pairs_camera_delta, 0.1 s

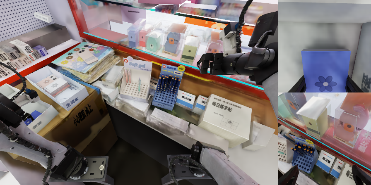R 268 -106 435, -2 -24 97, 100 -1 1, 93. L -471 123 501, 11 53 84, 91 28 -30, 65. Camera 454, 1 -65 -76

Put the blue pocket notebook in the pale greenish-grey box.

R: position x=+0 y=+0 z=+0 grip=+1 | L: position x=+0 y=+5 z=+6 rotation rx=+1.9 ry=-1.6 rz=+1.5 grip=-6
